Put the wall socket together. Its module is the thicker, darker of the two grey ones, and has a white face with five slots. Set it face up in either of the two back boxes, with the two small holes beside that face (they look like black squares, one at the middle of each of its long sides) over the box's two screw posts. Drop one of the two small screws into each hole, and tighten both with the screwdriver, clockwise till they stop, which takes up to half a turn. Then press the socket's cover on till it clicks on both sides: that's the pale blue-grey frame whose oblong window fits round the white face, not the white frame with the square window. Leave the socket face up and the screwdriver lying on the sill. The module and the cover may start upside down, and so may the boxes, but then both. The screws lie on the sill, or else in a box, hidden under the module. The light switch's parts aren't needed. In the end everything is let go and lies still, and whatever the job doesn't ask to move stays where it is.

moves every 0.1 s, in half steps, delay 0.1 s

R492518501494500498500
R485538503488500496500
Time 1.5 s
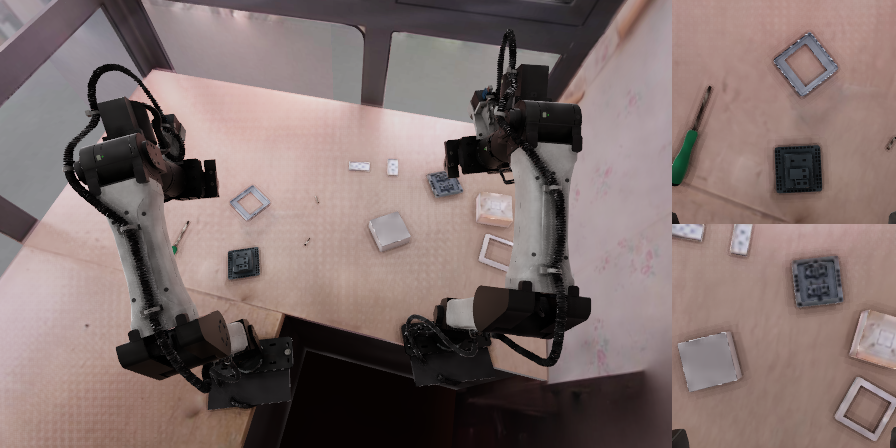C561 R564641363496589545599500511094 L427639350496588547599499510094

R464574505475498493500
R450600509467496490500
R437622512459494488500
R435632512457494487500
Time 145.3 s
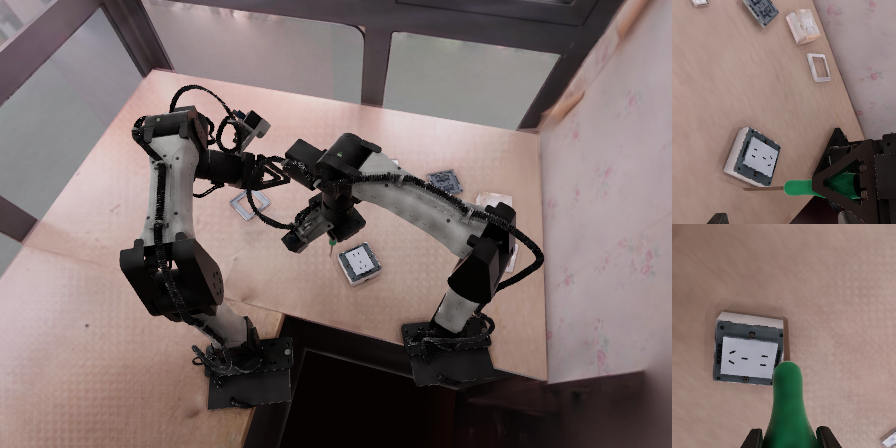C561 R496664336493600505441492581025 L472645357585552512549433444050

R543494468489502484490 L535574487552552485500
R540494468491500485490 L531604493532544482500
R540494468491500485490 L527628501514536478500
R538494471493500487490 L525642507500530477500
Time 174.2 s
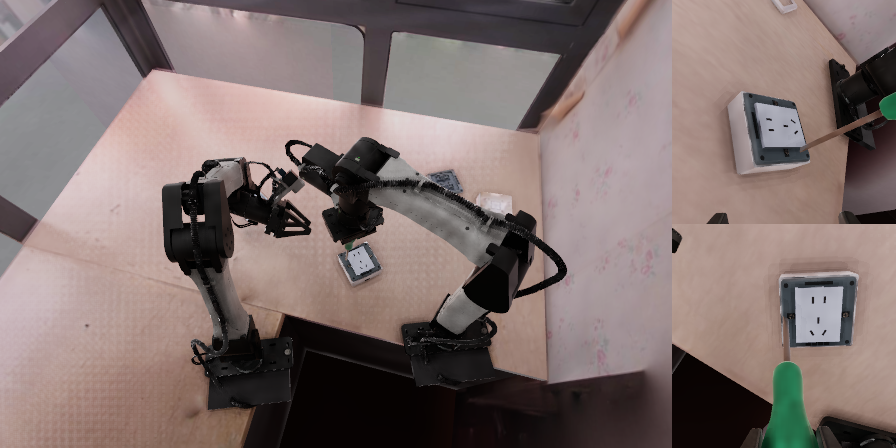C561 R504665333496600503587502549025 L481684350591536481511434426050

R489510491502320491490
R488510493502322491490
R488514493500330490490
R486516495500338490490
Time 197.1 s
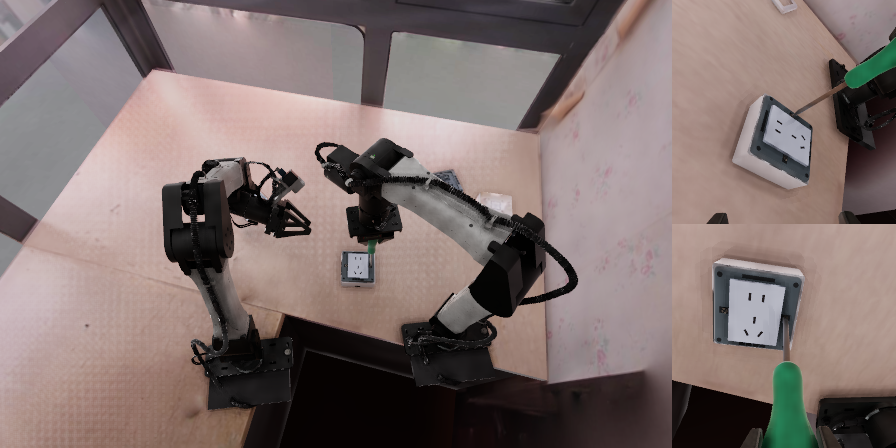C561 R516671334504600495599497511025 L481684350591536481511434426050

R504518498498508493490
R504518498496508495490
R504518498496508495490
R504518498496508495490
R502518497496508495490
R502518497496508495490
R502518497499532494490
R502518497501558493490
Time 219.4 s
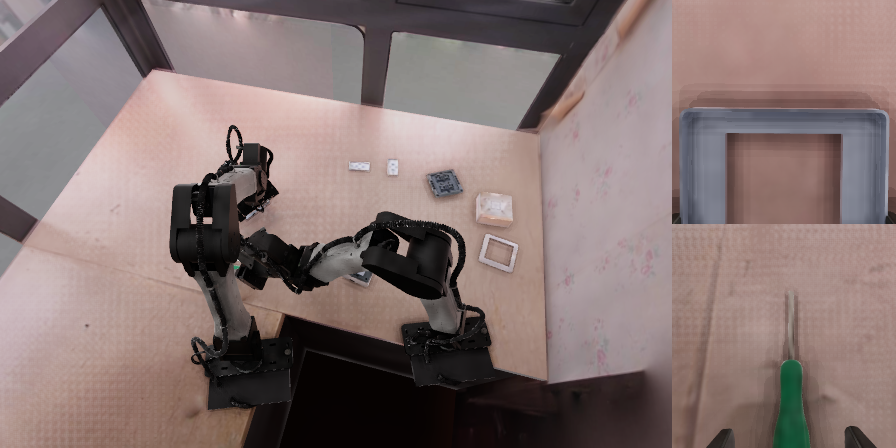C561 R434697333419554525530501595051 L436713385475592530573498568086

R513484503493500499540 L566384480502502426490
R525464507489500501540 L576354491506500408490
R547420508484502508522 L579324509512498400490
R563372511481502515500 L585310515517498397490
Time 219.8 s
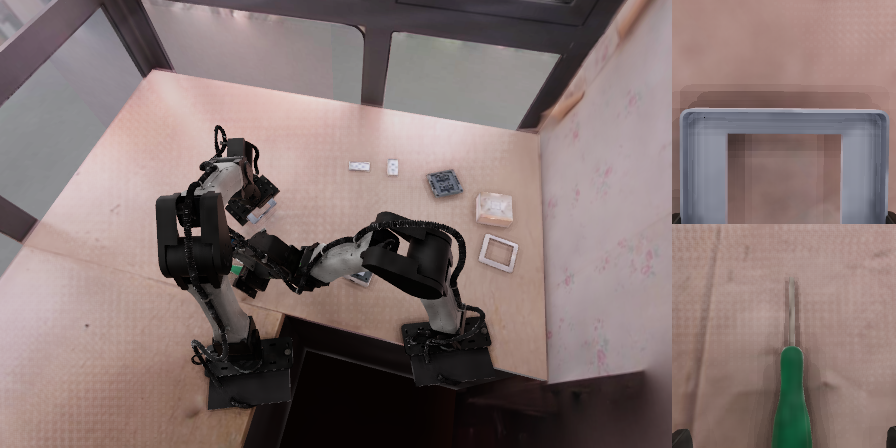C561 R437699332422558523530502595092 L445701379515596524566472569086

R577330512479504524500 L584308509515500395490
R585324508478504528500 L583310504515500395490
R599346490476500527500 L579310503517500397490
R603370479473498525500 L573308504519500398490
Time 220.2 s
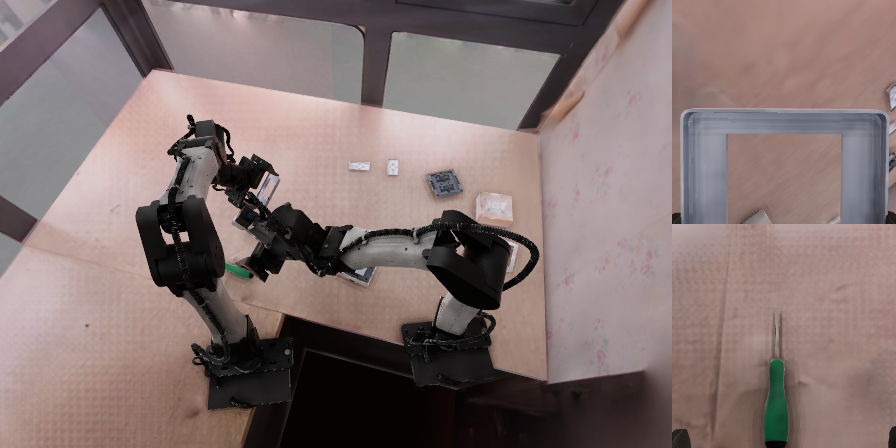C561 R448675336416549524533511594092 L455684379554580525546446571086

R600382479470492532500 L563320503520502409490
R592384483467490543500 L552332505523502419490
R587384502465484559500 L536364503523502442490
R581380513463480570500 L523390503522500462490
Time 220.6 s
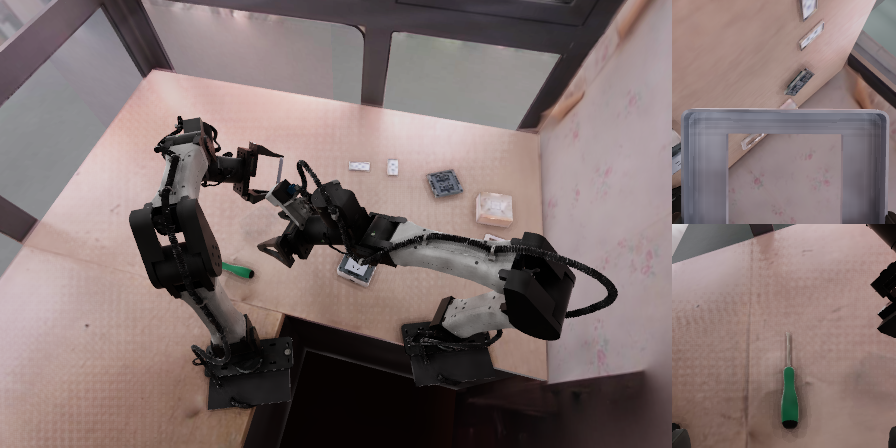C561 R466657337409536519531531590092 L465666378585546526515432572086

R587392532464474579500 L510414503522500479490
R593398537471468584500 L505430504523498490490
R600426535482466569500 L499442504524498496490
R598450528492464552500 L498448506523498500490
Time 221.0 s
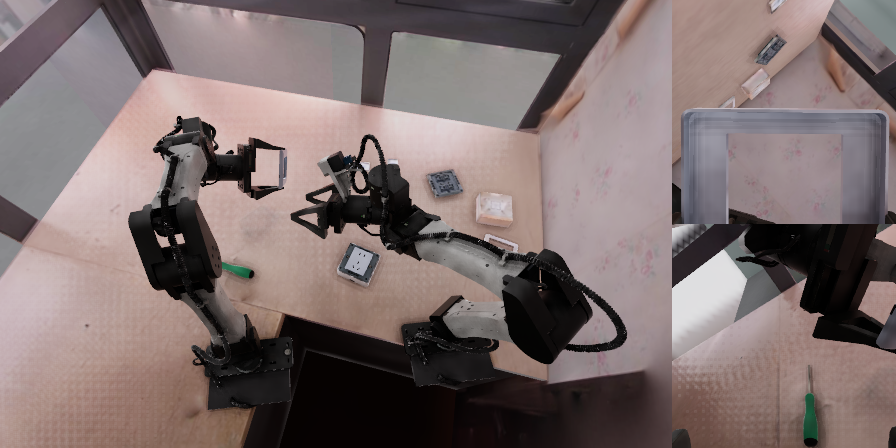C561 R482653350402508516517559579092 L467662377589538526508432573086

R565462540500466536500 L495448509524500501490
R533464559505472526500 L495450509526500502490
R492474582508476519500 L495454509523500503490
R467470604515482517500 L494462511520500503490
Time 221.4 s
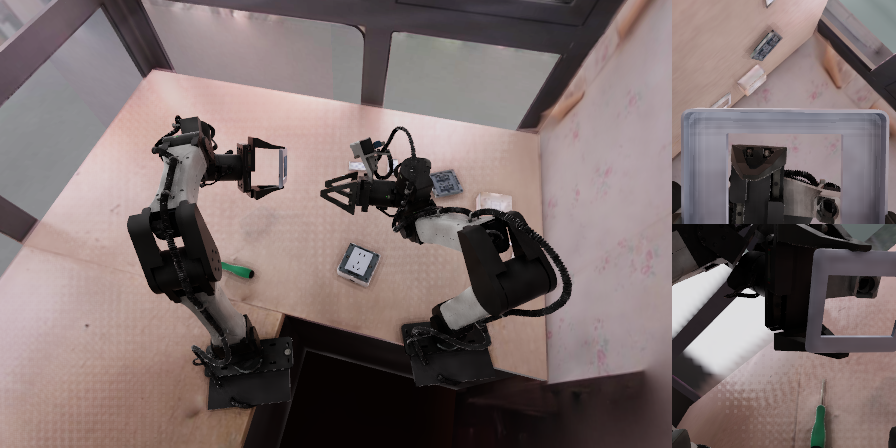C561 R489656362400497509504569572092 L467659377589537528507430571086

R459474592517486514500 L496476512513500503490
R458486574515490509500 L497490508507500501490
R457482540512494507500 L499498504
R454476523511496506500
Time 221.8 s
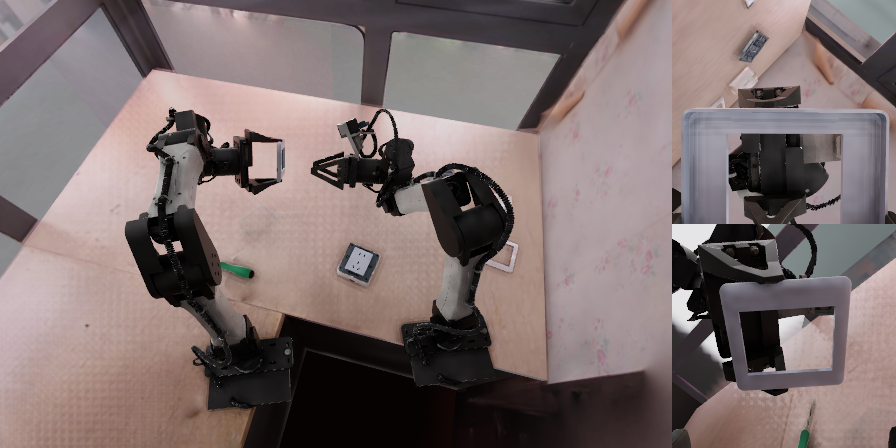C561 R482659378400493504498569572092 L466655378589535530507425566086

R448466502511496506500
R446462504511498506500
R465468509509500505500
R483478515506504502500
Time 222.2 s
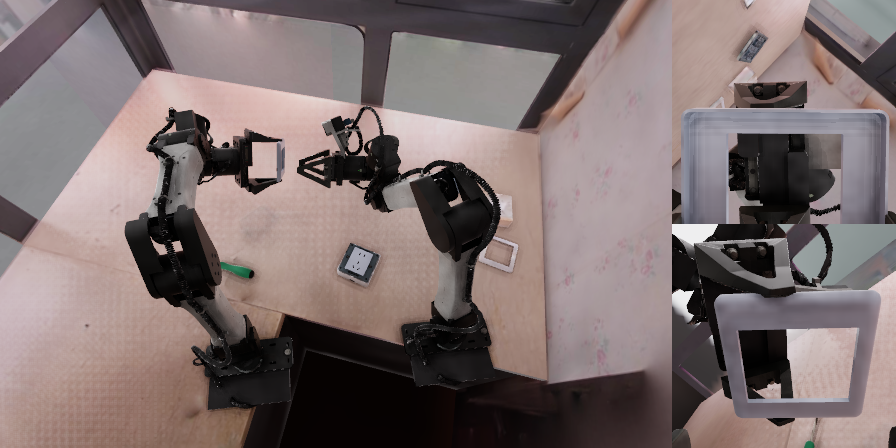C561 R473657376400491498492566574092 L466655379589535530507425565086

R496484518504506501500
R496484518506506502500
R498482516506504502500
R499482514506504502500
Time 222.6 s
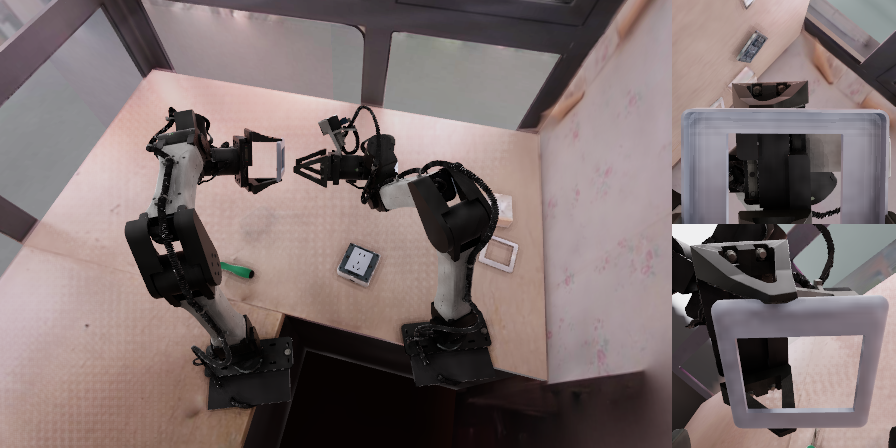C561 R473657377400491499493567574093 L466655379589535530507425565086

R499486512506502502500
R499492507
R501496506
R502498504
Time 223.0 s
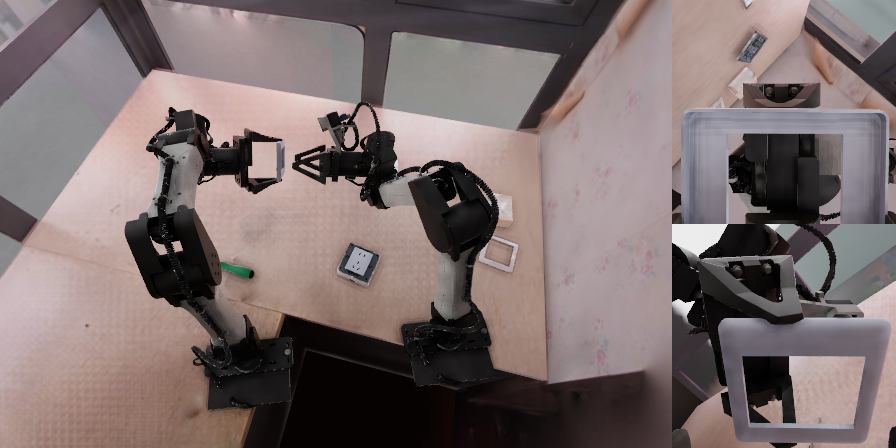C561 R472655378400490500493565576092 L466655379589535530507425565086

hold
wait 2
R491506508500504497500
R482512514498508496500
R476510514498506496500
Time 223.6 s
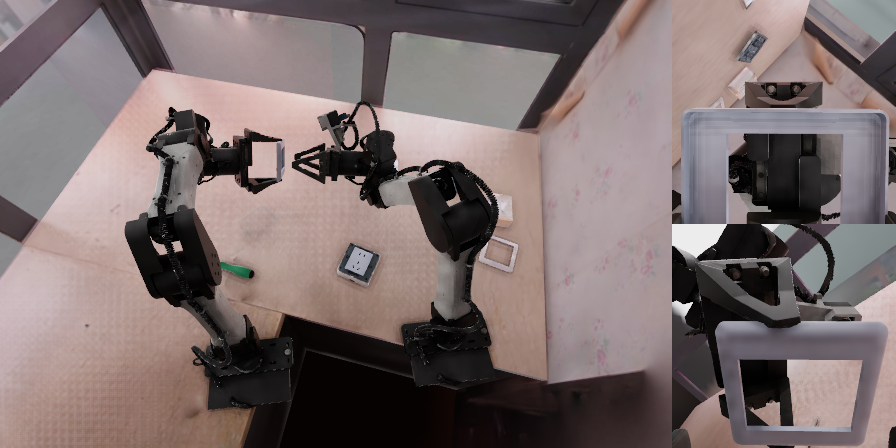C561 R472655380400491501495565576093 L466655379589535531507425565086

R469506507500502497500
R467502500501498498500
R468498495503494500500
R472498496503494500500
